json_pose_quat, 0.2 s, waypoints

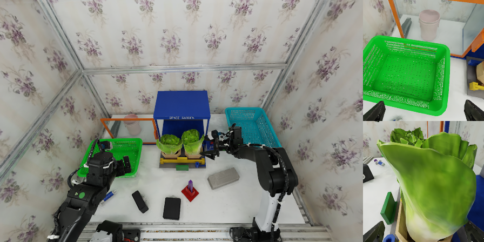R 398 -99 126, 13 97 -19, 99 -14 -4, 95. L 256 302 243, 78 17 -60, 21 -98 -1, 96. Camera -60 -4 860, 66 2 -75, 0 -100 -3
{"right": {"position": [0.398, -0.099, 0.126], "rotation": [0.427, -0.591, -0.496, -0.472], "gripper": 0.095}, "left": {"position": [0.256, 0.302, 0.243], "rotation": [0.050, -0.889, -0.091, -0.446], "gripper": 0.096}}

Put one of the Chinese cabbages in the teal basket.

{"right": {"position": [0.413, -0.063, 0.120], "rotation": [0.409, -0.599, -0.492, -0.482], "gripper": 0.096}, "left": {"position": [0.256, 0.301, 0.244], "rotation": [0.049, -0.889, -0.088, -0.446]}}
